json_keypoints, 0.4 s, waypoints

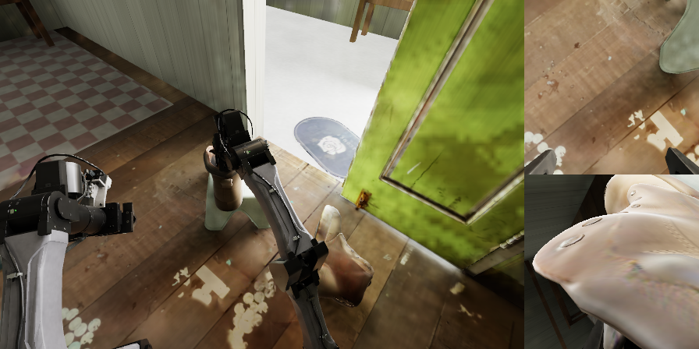R 501 51 358, 73 36 -58, -57 -14 -81, 15. L 272 296 318, 47 5 -88, 17 -98 3, 92. Camera -47 -63 859, 67 -1 -75, 0 -100 1
{"right": {"points": [412.8, 7.7, 427.0, 510.4, 53.6, 371.7, 490.6, 48.9, 343.6]}, "left": {"points": [215.5, 289.9, 424.3, 281.1, 240.8, 320.3, 262.1, 351.1, 316.5]}}

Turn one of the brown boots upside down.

{"right": {"points": [386.3, 13.5, 458.1, 473.0, 78.2, 405.3, 464.1, 73.0, 388.1]}, "left": {"points": [212.4, 321.6, 416.4, 292.1, 288.8, 315.9, 238.8, 386.5, 304.0]}}
